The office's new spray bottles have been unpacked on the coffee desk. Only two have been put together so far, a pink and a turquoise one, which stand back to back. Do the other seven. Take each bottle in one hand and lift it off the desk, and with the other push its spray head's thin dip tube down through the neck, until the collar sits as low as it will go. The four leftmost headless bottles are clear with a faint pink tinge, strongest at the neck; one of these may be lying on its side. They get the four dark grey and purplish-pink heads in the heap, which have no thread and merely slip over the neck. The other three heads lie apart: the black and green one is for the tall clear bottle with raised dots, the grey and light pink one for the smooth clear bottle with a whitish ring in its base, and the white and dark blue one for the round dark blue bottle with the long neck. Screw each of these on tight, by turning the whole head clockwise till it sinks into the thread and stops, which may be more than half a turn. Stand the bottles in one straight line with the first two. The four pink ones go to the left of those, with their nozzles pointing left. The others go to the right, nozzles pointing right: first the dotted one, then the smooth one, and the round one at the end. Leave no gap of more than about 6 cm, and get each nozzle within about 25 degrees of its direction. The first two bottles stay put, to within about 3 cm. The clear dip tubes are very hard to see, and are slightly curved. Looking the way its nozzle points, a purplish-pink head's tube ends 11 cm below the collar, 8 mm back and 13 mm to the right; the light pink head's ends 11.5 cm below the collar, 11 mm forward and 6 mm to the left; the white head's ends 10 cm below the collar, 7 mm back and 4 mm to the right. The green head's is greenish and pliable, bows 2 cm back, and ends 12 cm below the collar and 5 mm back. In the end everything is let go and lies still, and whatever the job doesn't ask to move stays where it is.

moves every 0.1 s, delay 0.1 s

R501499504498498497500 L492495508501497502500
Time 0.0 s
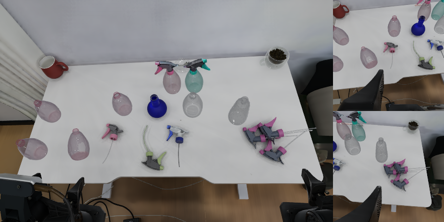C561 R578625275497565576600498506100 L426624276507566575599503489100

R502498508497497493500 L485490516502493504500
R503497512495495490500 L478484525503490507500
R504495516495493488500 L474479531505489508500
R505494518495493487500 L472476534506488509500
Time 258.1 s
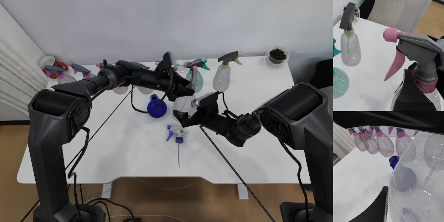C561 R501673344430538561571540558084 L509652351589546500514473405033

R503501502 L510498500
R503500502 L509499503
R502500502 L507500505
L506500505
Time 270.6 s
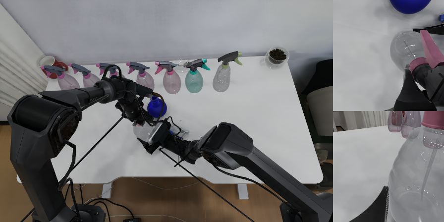C561 R460703336420529552554501584083 L458681337499600500589500454033

L501502500
L501502500
L500502500
L500502500
L500502500
L500502500
L500502500
L501502500
L501502500500507500500
L500502500500515500500
L500502500500520500500
L500502500500523501500
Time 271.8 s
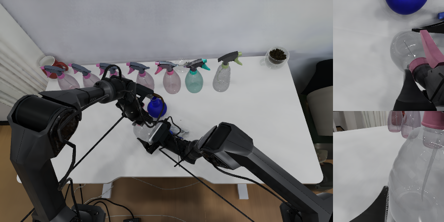C561 R460703337420529552554501584083 L458681337499600500584500446033

L501502499500523501500
L501502499500524501500
L501502499500524501500
L501502499500525500500
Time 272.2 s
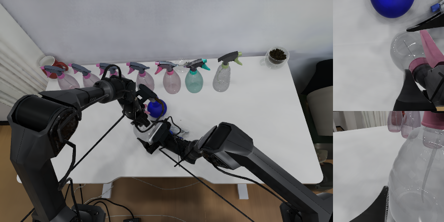C561 R460703337420529552554501584083 L458681337499600500569500427033

L501502499500525500500
L501502499500525501490
L500502497500527501504
L500502497499529501500
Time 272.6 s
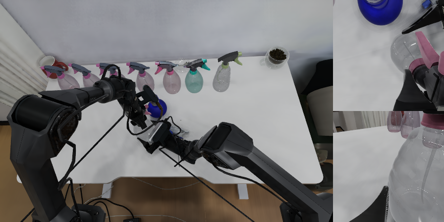C561 R460703337420529552555502584083 L458681338500600501552501415033

L500502496499525502500
R498500498 L499502496499519502490
R498500498 L499502495499514502490
R499500498 L499502495499512502504
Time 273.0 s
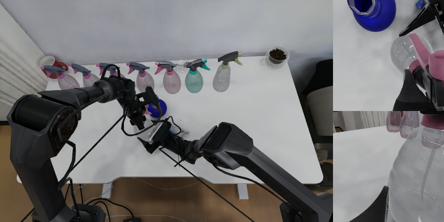C561 R460703337420529553555502583083 L459681338502600501541501409033

R499500498 L499502495499512502500
R499500498 L499502495499511502490
L499502495499510502490
L499502496499508502504
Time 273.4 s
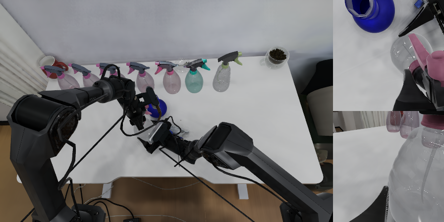C561 R460703337420529553555502583083 L459681338502600501538501407033

L499501496499507502500
L499501496499505502490
L499501496499503501490
L499501496
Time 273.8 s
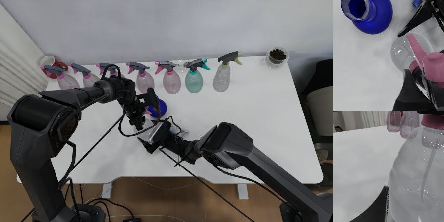C561 R460703337420529553555502583083 L459681338501600502533501405033

L499501496
L500501496
L500501497
L499501497498500501504
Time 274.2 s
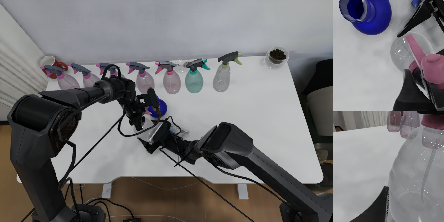C561 R460703337420529553555501583083 L459681338501600502531501405033

L499501497
L500501497498500501490
L500500497
L500500498499499501504
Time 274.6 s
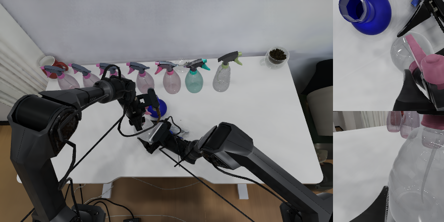C561 R460703337420529552555501583083 L459681338501600502530501405033

hold
L500500499499498501523
L500500499499498500523
R501502502498501500518 L501495501500495499514
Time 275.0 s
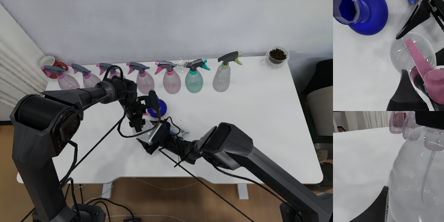C561 R458702335418527551552499585083 L458683337498600500526500403047

R507505509496504499518 L501488504502493498500
R507505509496504499511 L502475505502493498500
R508509508496504498500 L502464505502493498500
R508512506496503498500 L502458506503493498500
